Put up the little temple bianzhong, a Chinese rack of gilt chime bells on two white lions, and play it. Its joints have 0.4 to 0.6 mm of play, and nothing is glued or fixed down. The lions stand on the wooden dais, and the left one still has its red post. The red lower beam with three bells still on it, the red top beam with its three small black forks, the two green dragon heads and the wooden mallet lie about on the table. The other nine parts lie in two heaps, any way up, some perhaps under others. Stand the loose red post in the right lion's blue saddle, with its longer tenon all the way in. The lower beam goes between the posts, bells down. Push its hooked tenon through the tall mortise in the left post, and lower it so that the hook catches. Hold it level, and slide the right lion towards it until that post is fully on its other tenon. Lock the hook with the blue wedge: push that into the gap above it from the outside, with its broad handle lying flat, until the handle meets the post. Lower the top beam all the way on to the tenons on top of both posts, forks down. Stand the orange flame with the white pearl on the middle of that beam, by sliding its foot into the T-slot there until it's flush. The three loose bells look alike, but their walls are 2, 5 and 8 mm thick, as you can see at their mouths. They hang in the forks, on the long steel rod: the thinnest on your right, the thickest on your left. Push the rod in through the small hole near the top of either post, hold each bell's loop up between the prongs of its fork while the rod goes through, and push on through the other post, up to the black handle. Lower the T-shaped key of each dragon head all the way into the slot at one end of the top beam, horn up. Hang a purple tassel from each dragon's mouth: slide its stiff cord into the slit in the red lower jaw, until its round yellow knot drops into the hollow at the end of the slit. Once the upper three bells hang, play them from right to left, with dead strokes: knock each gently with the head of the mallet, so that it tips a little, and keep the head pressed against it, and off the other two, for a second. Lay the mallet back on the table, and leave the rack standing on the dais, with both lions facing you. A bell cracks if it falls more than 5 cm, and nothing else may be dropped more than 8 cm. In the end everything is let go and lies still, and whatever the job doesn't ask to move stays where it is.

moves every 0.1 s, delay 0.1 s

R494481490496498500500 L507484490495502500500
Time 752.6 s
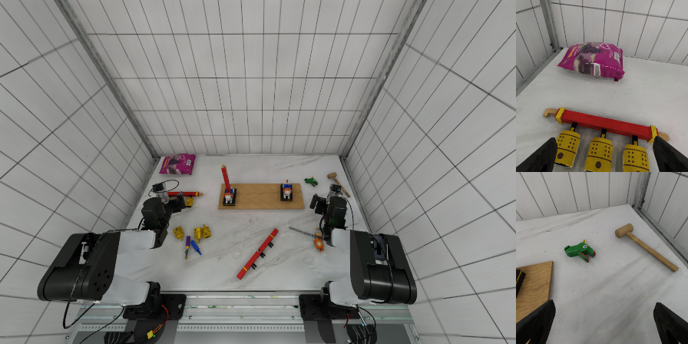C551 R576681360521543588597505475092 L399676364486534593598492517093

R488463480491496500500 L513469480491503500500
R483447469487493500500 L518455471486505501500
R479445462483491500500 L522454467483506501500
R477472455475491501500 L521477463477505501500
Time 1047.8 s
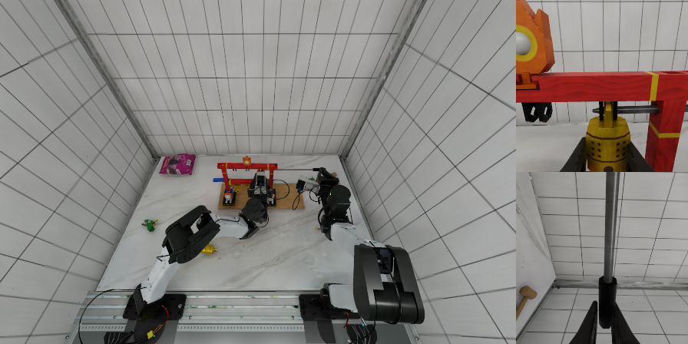C551 R563642371503499600499400499013 L500652373503482598600500497036

R498503498
R499502498
R500502498
R500503499
R500502500
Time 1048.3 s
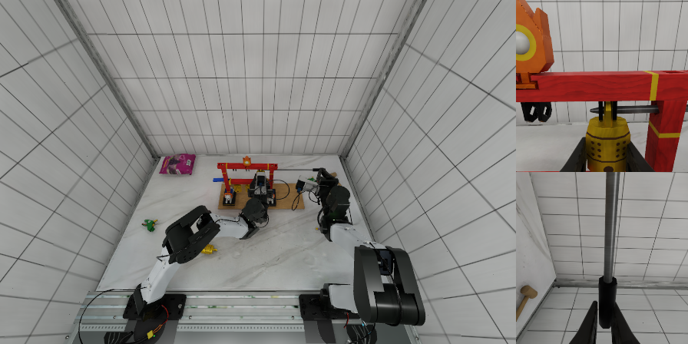C551 R563642370504499600499400499013 L500652373503482598600500497036

R500502500
R500502500
hold
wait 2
L500501501500500500514
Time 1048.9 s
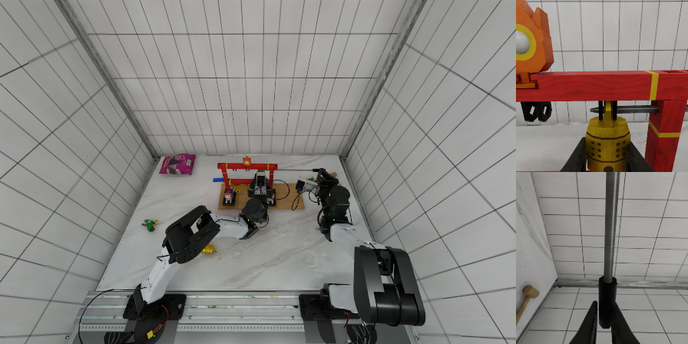C551 R563643370504500600499400500013 L500652373503482598600500497036

L500500501500500500511
L499501501500500500506
hold
hold
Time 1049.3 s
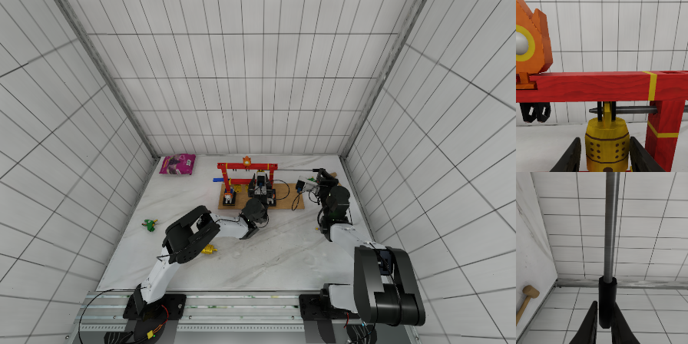C551 R563643370504500600500400500013 L500652373504482598600500496048

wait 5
L500504486
L500507472499500501500
L499508469497501508500
L499503472496501514500
L494499488495501519500
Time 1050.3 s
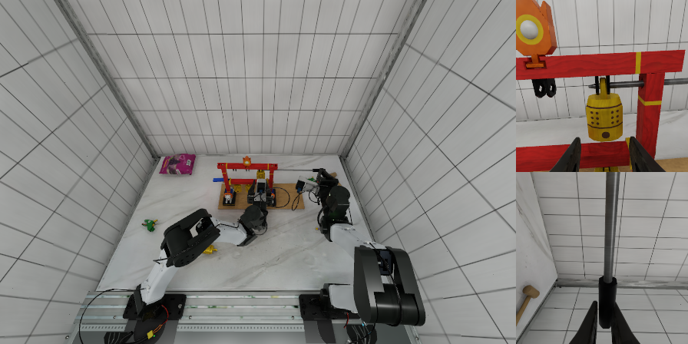C551 R563643370504500600500400500013 L500655365508485599600506492048

L490501501493501523500
L491508506491503527507
L492516507490504530507
L491523505488505531507
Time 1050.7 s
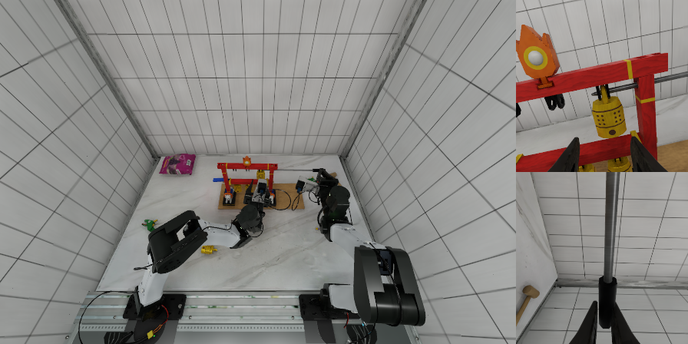C551 R563643370504500600500400500013 L496653364513494599596527489054

L492526502487506531500
L490528500486507531500
L487528499486508530500
L485530496486508529500
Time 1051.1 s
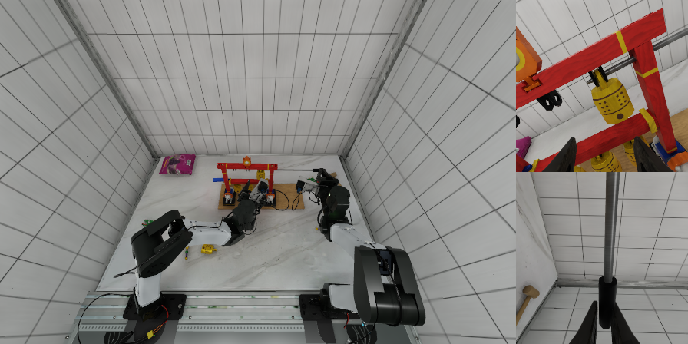C551 R563643370504500600500400500013 L493657364519507598586547480056

L483532494485508529500
L482534491484509528500
L480535489484509528500
L478536487483509527500
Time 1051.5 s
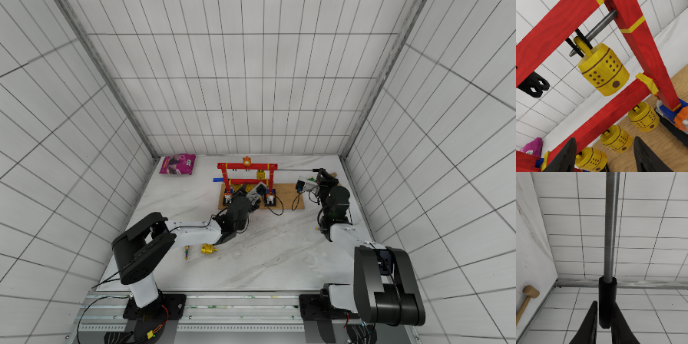C551 R563643370504500600500400500013 L487663361524527593568564465056

L477537485482509527500
L476538483481510526500
L473538480481510525500
L471538477480510524500
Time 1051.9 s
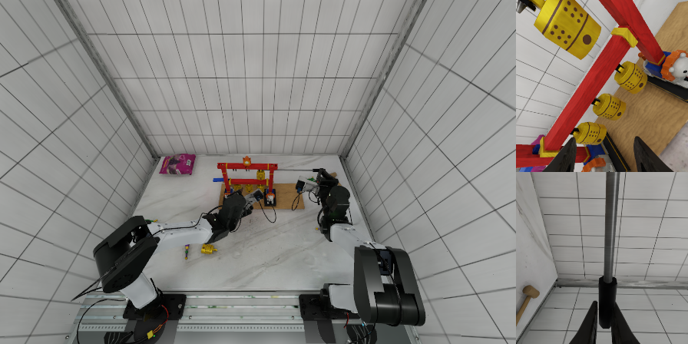C551 R563643370504500600500400500013 L480671357525546585549570448056

L471538475479510524500
L471536473479511523500
L469535470478511522500
L467533467477511521500
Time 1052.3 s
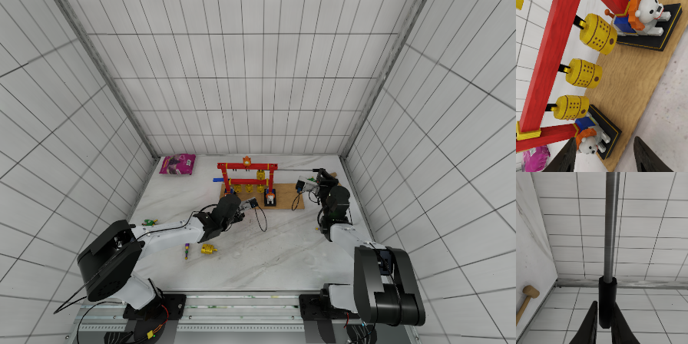C551 R563643370504500600500400500013 L472678350522565573530567432056

L466532465476511521500
L466529462475511520500
L466527459474511519500
L466522457473511518500
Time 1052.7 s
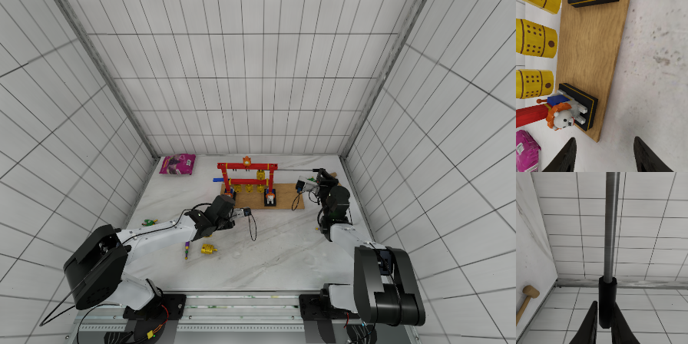C551 R563643370504500600500400500013 L463685340516582555513554417056

L467516456473510516500
L468510455473510514500
L469504454474510513500
L476502463479508510500
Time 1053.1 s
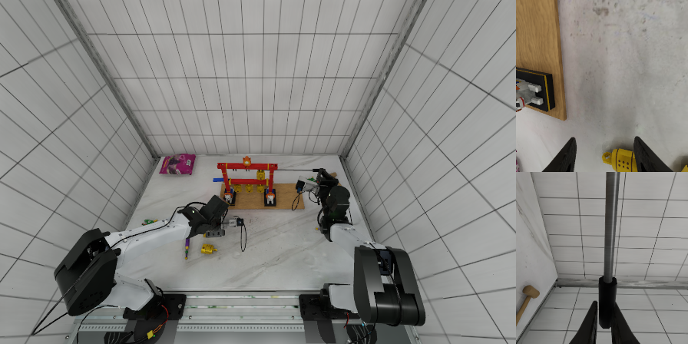C551 R563643370504500600500400500013 L454687328510594534500534406056

L477500463479507509500
L477499464480506508500
L477497464480505507500
L480495467482505506500
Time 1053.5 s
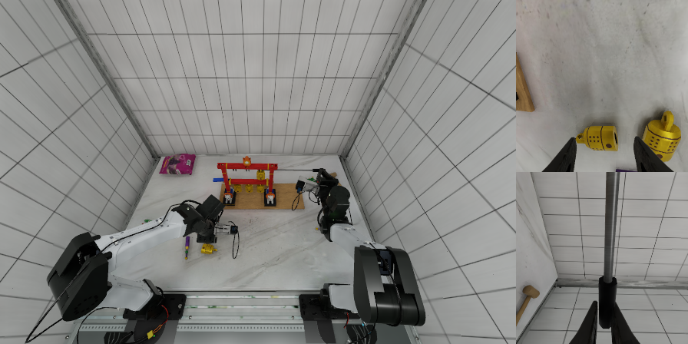C551 R563643370504500600500400500013 L448687320506598518494518402056

L484494471484504505500
L486494475486504505500
L488494478488503504500
L489495481489502504500
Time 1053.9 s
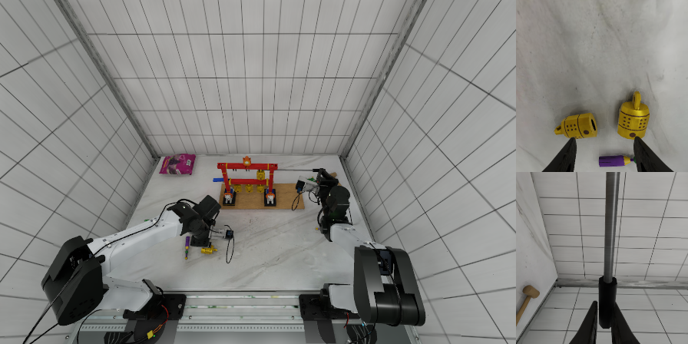C551 R563643370504500600500400500013 L446686315504599509491510401056

L490495484490502503500
L491495485491502503500
L491494486491502503500
L491494486492502503500
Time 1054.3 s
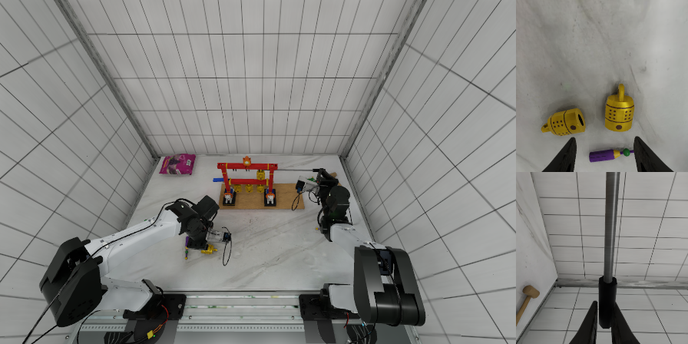C551 R563643370504500600500400500013 L444685311503600503489504401056

L493495489493501503500
L494496491494501503500
L495497492495501502500
L496497494495501502500
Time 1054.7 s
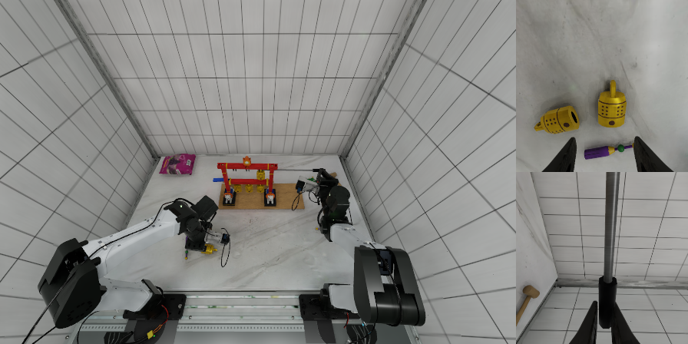C551 R563643370504500600500400500013 L443685310503600502489502401056

L496497494496501502500
L496497494496500502500
L496498495496500502500
L497499496497500502500
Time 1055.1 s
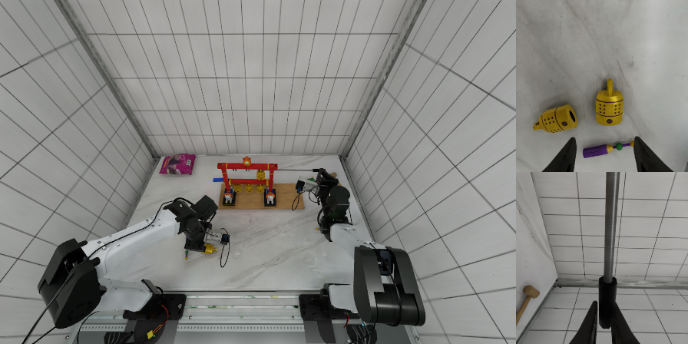C551 R563643370504500600500400500013 L443684309502600500489500401056

L498500497
L499502498
L499502499
L500502500
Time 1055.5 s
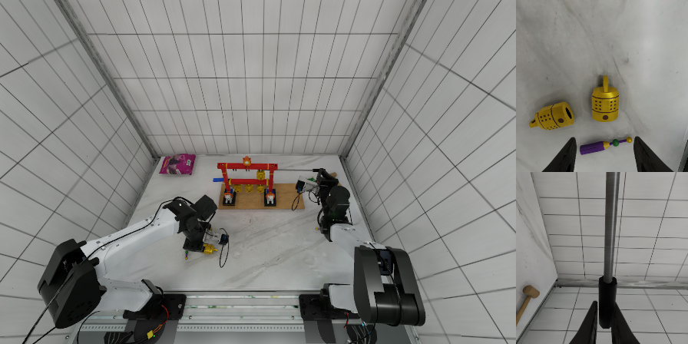C551 R563643370504500600500400500013 L442683309501600498489498401056

hold
hold
hold
hold
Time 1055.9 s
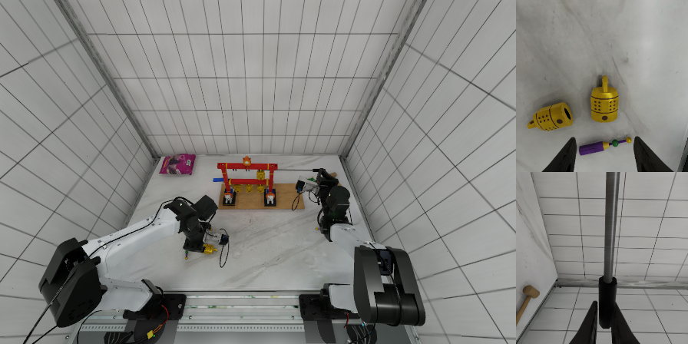C551 R563643370504500600500400500013 L442684309501600498489498401056

hold
L501513500
L502523500501501500500
L501525500
L500525500
L502521502503501499500
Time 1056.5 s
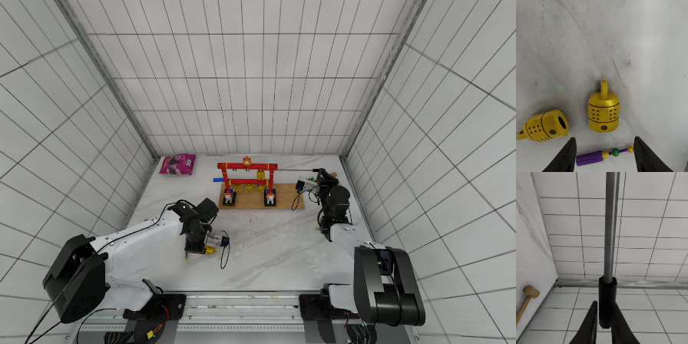C551 R563643370504500600500400500013 L442689308500600497489497401056

L502518502503501499500
L501517501
L501515501
L500514500
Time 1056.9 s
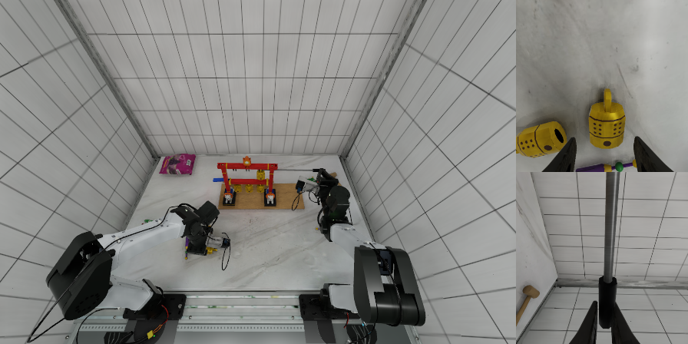C551 R563643370504500600500400500013 L442694309501600499489499401056

L500512499
L500511499
L499512499
L499513498
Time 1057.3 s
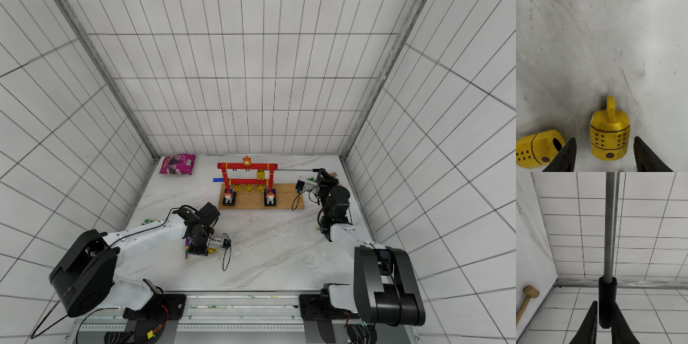C551 R563643370504500600500400500013 L443697309502600499488499401056

L498512498
L498509498
L499506498
L498505498
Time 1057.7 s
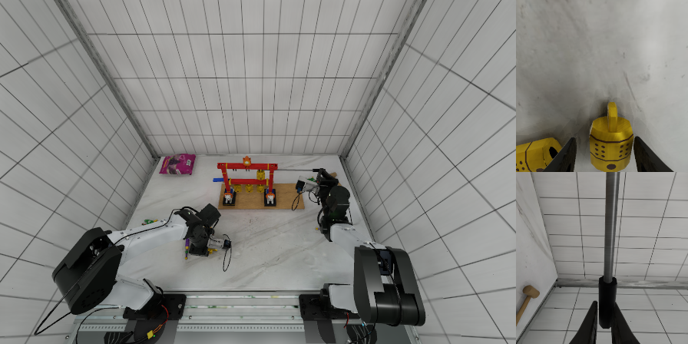C551 R563643370504500600500400500013 L443698309502600499488500401056

L498505498
L498505497
L498504497
L498502499
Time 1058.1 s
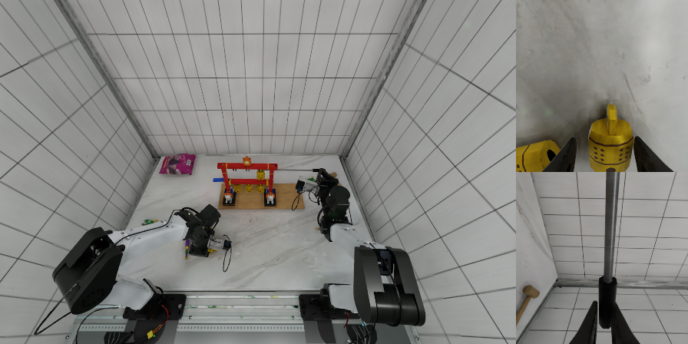C551 R563643370504500600500400500013 L443699309502600499488499401056

hold
hold
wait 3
L499501500500500501466
L499501500500500501466
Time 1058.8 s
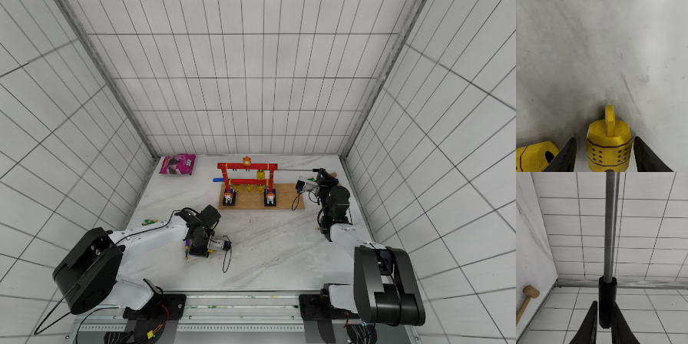C551 R563643370504500600500400500013 L443699309501600500487501401042

L499501498499500501481
L499501497499500501488
L499501497499500501488
L498501497499500501488
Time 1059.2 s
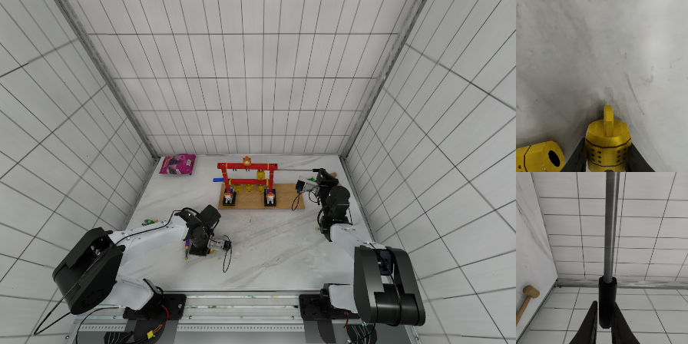C551 R563643370504500600500400500013 L443699309501600501487501401036

L499492497
L499483497
L498470497
L500457499
L503460503
L503471503502499498490
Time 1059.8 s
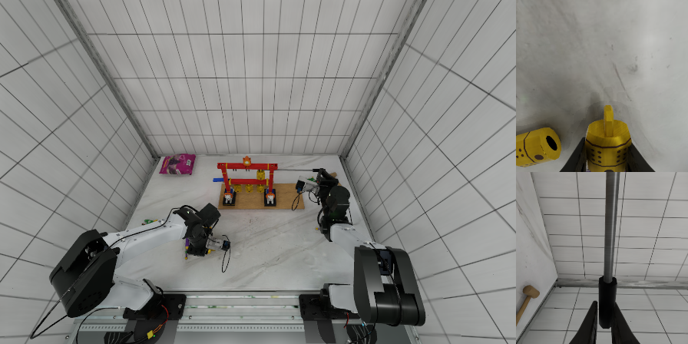C551 R563643370504500600500400500013 L442691309500600499487499401036

L500484499
L500489499
L502489502
L504489504502499498490
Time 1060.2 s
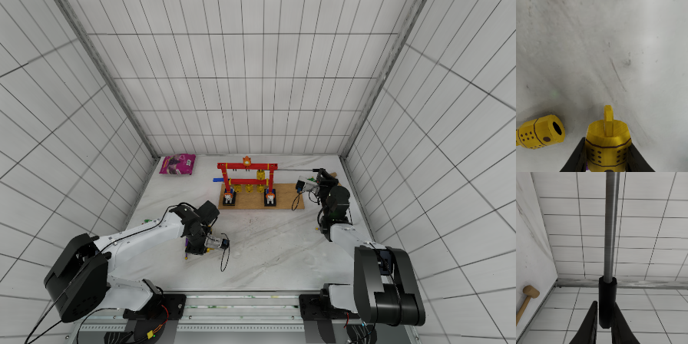C551 R563643370504500600500400500013 L441690307498600497487497401036

L504490505502499497490
L504491504502500497490
L502495502
hold
